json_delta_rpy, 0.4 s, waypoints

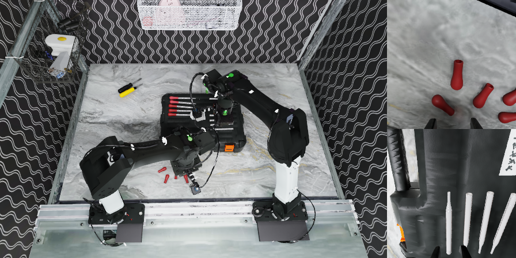R 323 -92 133, -1 0 -100, 100 2 -1, 17. L 150 48 65, 1 0 -100, -34 94 0, 27. Camera -148 40 944, 48 -2 -88, -2 -100 2

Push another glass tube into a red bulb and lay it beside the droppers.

{"right": {"position": {"x": 0.0, "y": 0.0, "z": 0.1}, "rotation": {"roll": -0.1, "pitch": 0.3, "yaw": -0.1}}, "left": {"position": {"x": -5.5, "y": 3.2, "z": -2.8}, "rotation": {"roll": 0.7, "pitch": 0.4, "yaw": -1.0}, "grip": 0.30}}
